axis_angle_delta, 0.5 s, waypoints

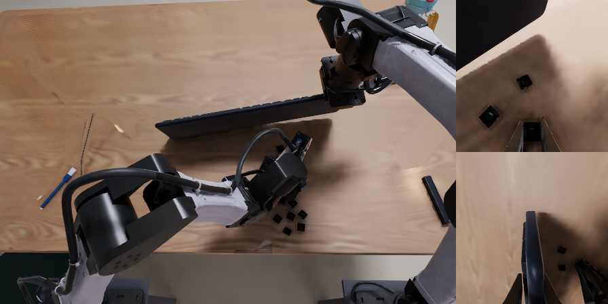R 410 -186 152, 29 -4 -96, -95 -12 -28, 18. L 315 -115 14, 66 -47 -58, -58 -81 -1, 16. Camera 1 -1 720, 44 5 -90, 1 -100 -6

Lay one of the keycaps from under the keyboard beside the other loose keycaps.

right position: 0.0 0.0 0.0; rotation: -0.19 0.15 0.97 0.1; gripper: 1.3
left position: -7.4 -1.9 4.0; rotation: 0.21 0.07 -0.98 28.2; gripper: 1.1
